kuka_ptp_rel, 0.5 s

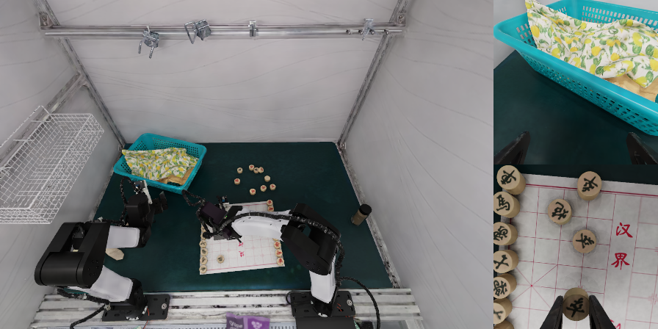R joints 59 107 68 -34 16 47, 246 19 46, 38 11 -92, 18 -98 -4, 24. L joints -1 89 21 43 -13 -7, 376 330 79, 88 21 -42, 24 -97 1, 93. Camera -127 -52 872, 64 -1 -77, -2 -100 0

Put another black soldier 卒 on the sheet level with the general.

R: PTP_REL {A1 0.20, A2 0.65, A3 -0.35, A4 0.52, A5 0.09, A6 -0.12}
R: GRIP(19.5)
